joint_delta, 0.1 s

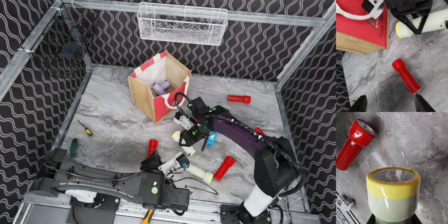R joints 36 103 76 -52 -24 -4, 256 -33 99, -11 43 -90, 66 -64 -39, 35. L joints -91 85 69 -75 -54 -38, 132 57 206, 80 0 -59, -48 -60 -64, 57. Camera -85 20 884, 53 4 -85, 11 -99 2

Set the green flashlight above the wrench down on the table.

R503474498482448638476 L500500500500500500501
